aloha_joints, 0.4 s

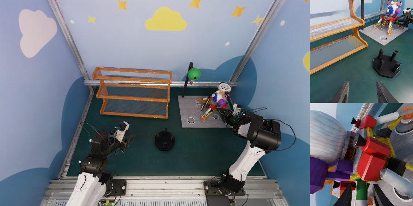R joints -27 114 47 43 -51 44, 450 -388 94, 87 43 -26, -1 -51 -86, 31. L joints -10 28 22 -16 27 10, 222 187 199, 73 -59 -34, -63 -78 0, 44. Camera -138 74 882, 64 -2 -77, 0 -100 2
[-0.180, 0.483, 0.379, -0.287, 0.465, 0.182, 0.48, -0.471, 1.991, 0.822, 0.748, -0.889, 0.760, 0.34]

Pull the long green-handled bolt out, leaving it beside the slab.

[-0.180, 0.483, 0.379, -0.287, 0.465, 0.182, 0.48, -0.471, 1.991, 0.822, 0.761, -0.886, 0.770, 0.34]
